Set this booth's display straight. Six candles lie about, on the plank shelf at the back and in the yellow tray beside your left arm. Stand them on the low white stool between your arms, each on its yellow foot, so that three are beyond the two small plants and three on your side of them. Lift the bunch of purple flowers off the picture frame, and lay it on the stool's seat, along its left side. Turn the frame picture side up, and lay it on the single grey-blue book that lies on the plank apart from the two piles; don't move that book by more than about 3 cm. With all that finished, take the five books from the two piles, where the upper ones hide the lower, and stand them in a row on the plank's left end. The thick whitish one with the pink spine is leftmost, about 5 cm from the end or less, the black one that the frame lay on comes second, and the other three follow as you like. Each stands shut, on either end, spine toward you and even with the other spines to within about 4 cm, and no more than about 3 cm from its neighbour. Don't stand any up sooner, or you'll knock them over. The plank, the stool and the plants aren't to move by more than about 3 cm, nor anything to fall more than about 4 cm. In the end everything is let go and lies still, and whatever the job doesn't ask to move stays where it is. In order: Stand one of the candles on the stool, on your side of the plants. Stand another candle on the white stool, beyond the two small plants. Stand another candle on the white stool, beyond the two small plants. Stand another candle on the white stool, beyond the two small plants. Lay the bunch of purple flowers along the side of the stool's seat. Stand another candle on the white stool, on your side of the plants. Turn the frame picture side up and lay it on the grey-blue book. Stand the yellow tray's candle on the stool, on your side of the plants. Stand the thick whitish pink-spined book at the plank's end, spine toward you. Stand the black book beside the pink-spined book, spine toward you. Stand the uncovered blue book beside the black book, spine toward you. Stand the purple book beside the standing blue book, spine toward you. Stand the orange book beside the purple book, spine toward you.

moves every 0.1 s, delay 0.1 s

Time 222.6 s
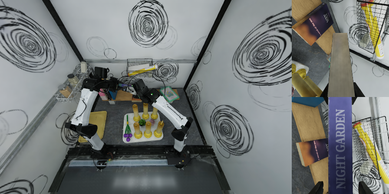C551 R479626373469551580523422559050 L452624380551561561522423559027

R501503499 L504496493499503497490
R507496490 L504497493499503497490
R512490480499502499500 L504496493500503498490
R517480466499502500500 L503497494
R521471456499502502500 L501497495
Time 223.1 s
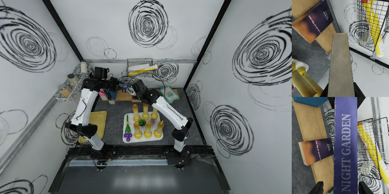C551 R479626370469552579521422560050 L453624379553560559522423559027

R534471459496506509509 L493500500507501509490
R544476467494510514509 L486502503514502518490
R562492481490516523512 L478504507523504530490
R571508490486518530508 L474502511531505538490
R577519502486521536512 L473500512534507543490
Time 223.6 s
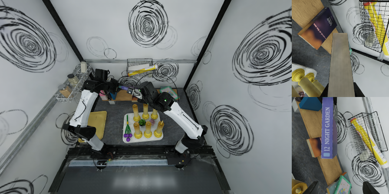C551 R494618355467552579536429561064 L450629378546563562536423552027

R571515508489522541509 L472498513536508546490
R564514511494521544513 L471496514535508549490
R560514514497520544509 L471496514534508550490
R558516515500520543512 L471495513532507552490
R557514516502519542508 L470495513530507552490
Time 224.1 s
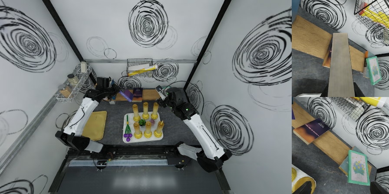C551 R530629358475549583580462547084 L442637378525560576579442520027

R551511515505517537500 L472497514528506551490
R546508514507515532500 L473498515527505549490
R533503512508510523500 L474502521523502539490
R526499510508508516500 L474504526520499530490
R513493507506503510500 L476503532517498518490
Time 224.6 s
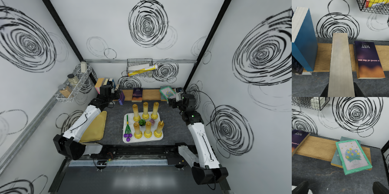C551 R554639363483540590598494520090 L435648380507551586599489499027

R504491505505501506500 L476503534515497510490
R499492503504499504500 L478505535512496505490
R499494502503499503500 L482509533509497503490
R499496501502499503500 L485509529507498503490
R500498501501500503500 L486507525506497502490
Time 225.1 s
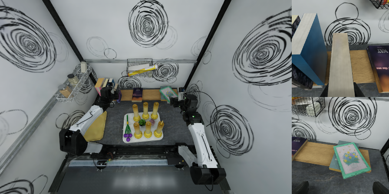C551 R556637364483535592598498518090 L428655390501544590600498499027

L489500518506497502490
L493495513506498502490
L494493509506498502490
L494494508505498503490
L493496507504497503490
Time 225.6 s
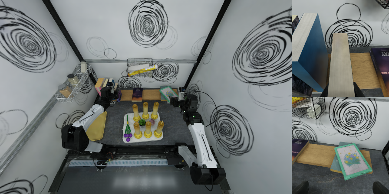C551 R556637364483534592598501518090 L427657393502542591600498499027

L493496507503497503490
L494497506503497502490
L495498504502497502490
L496498502
L497498501
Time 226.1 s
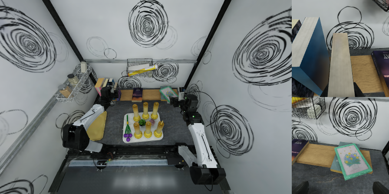C551 R556637364483534592598501518090 L426657395500539592600500500027

hold
hold
hold
hold
hold
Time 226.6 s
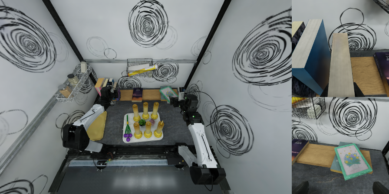C551 R556637364483534592598501518090 L425656395498538592600501502027

L499504507
L497507515499501500490
L494508521
L492503524501501500490
L496497518503501500490
L500500511503502500490
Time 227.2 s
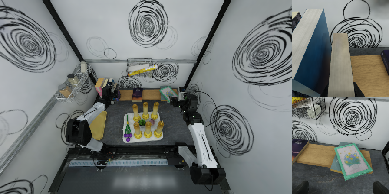C551 R556637364483534592598501518090 L422662401496542591600502504027

L503503505503502499490
L503506503502502499490
L503505501
L503505501
L503505500499502499514
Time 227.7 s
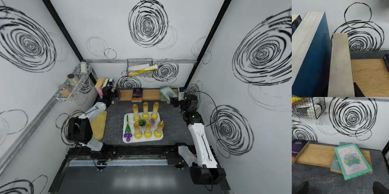C551 R556637364483534592598501518090 L421663403496539592600502504027

L503505500499502499510
L503506499499502499507
L503511497496502500500
L502513497495502500500
L502513496495502500500
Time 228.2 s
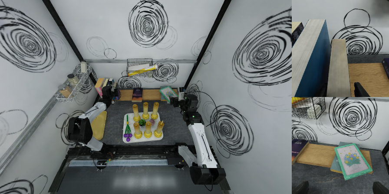C551 R556637364483534592598501518090 L422661404496535594600501504036

L501513496495501500500
L500509489496500501500
L499502483497500501500
L499493473
L501478466
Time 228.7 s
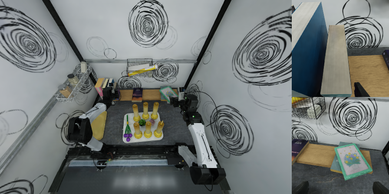C551 R556637364483534592598501518090 L422666401497541591600502502036

L510474462504509507500
L517478462505518514500
L529496469507529524507
L538508478509537530507
L543514488513542534512
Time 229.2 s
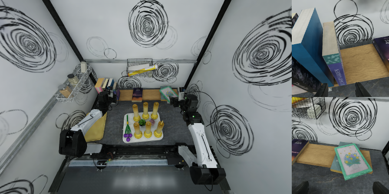C551 R556637364483534592598501518090 L425663387507539592598515486041

L544510494519544535508
L544507499524544535511
L543511502527543535508
L540514503530541535512
L538513503532540534508
